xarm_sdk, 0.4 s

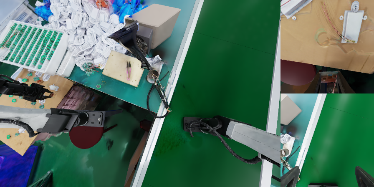R 276 -350 306, 44 3 -90, 0 -100 -3, 94. L 126 637 -73, 0 5 -100, 97 -25 -2, 27. Camera 74 4 442, 17 3 -99, 5 -100 -2
right.set_servo_cartesian([276.1, -349.9, 305.8, -178.1, -26.2, -1.0])
right.set_gripper_position(850)
left.set_servo_cartesian([126.2, 637.1, -72.7, -179.1, -2.5, 75.3])
left.set_gripper_position(248)

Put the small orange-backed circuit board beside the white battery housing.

right.set_servo_cartesian([275.9, -349.7, 306.0, -178.1, -26.2, -1.0])
left.set_servo_cartesian([126.1, 652.3, -112.4, -179.9, -2.4, 74.8])
left.set_gripper_position(0)
